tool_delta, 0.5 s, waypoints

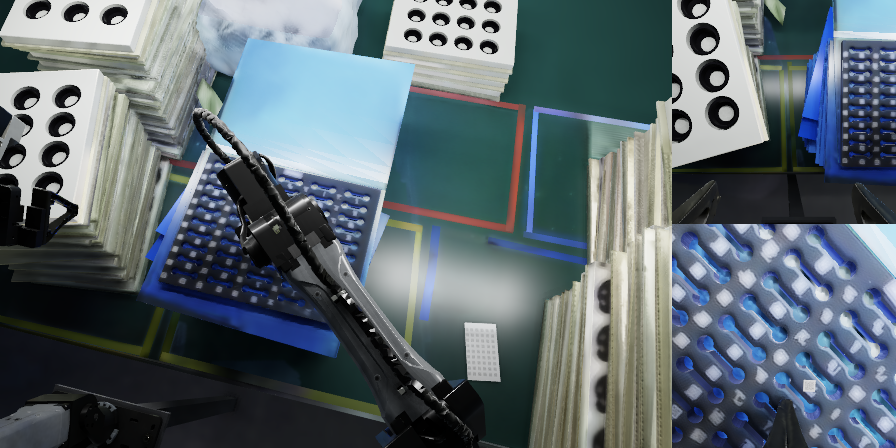R -103 642 233, -21 92 34, 84 0 54, 0. L -380 488 213, 12 88 45, 97 -2 -23, 93. Camera 943, 0 93 35, 100 0 0

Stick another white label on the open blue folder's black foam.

R468545433488505526520 L500500500
